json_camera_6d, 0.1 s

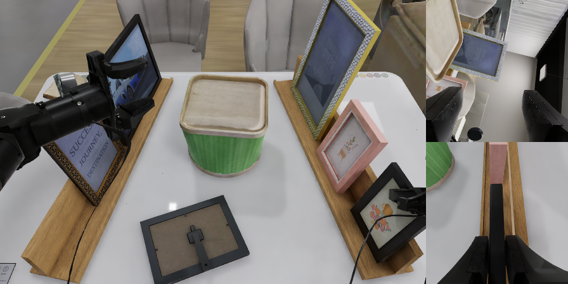R 373 103 624, -25 -4 97, 97 1 25, 13. L -123 -100 559, 70 -43 56, -2 -80 -60, 57. Camera 706, -1 -67 -75
{"right": {"position": [0.373, 0.103, 0.624], "rotation": [0.017, -0.999, -0.034, 0.969, 0.008, 0.247], "gripper": 0.013}, "left": {"position": [-0.123, -0.100, 0.559], "rotation": [-0.711, -0.410, 0.572, -0.017, -0.803, -0.596], "gripper": 0.057}}

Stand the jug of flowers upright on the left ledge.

{"right": {"position": [0.371, 0.096, 0.616], "rotation": [0.026, -0.999, -0.039, 0.970, 0.016, 0.243], "gripper": 0.000}, "left": {"position": [-0.125, -0.100, 0.559], "rotation": [-0.712, -0.412, 0.568, -0.009, -0.804, -0.594], "gripper": 0.061}}
